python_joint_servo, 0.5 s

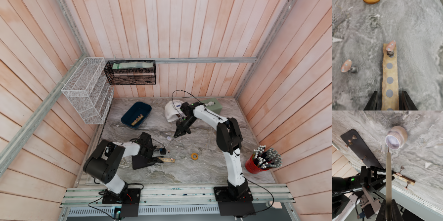R joints 28 127 106 -74 -46 35, 309 -3 108, -39 61 -70, -27 -80 -54, 7. L joints -24 93 33 -12 45 65, 196 86 17, -10 -73 -67, -99 11 2, 32. Camera -113 62 871, 64 -1 -77, -2 -100 0
right.servo_j([0.486, 2.209, 1.850, -1.285, -0.798, 0.605])
right.gripper.move(0.007)
left.servo_j([-0.420, 1.621, 0.580, -0.215, 0.789, 1.131])
left.gripper.move(0.032)

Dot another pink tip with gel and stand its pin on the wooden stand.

right.gripper.move(0.000)
left.servo_j([-0.292, 1.720, 0.726, -0.336, 0.986, 1.286])
left.gripper.move(0.031)
